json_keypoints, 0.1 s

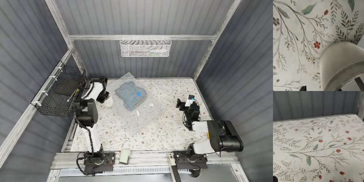R 377 -337 129, 96 -13 -24, -14 -99 -3, 95. L 408 339 102, 9 23 -97, 92 -39 0, 31. Camera -120 62 885, 63 -1 -78, -2 -100 0
{"right": {"points": [261.8, -321.4, 157.9, 385.4, -280.4, 130.7, 368.9, -394.0, 126.9]}, "left": {"points": [396.6, 311.8, 218.1, 431.4, 329.1, 101.7, 384.0, 349.0, 101.8]}}

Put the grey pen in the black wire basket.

{"right": {"points": [261.8, -321.3, 157.9, 385.4, -280.3, 130.8, 368.9, -393.8, 127.0]}, "left": {"points": [392.8, 310.9, 216.6, 426.6, 330.2, 100.1, 378.7, 350.2, 101.1]}}
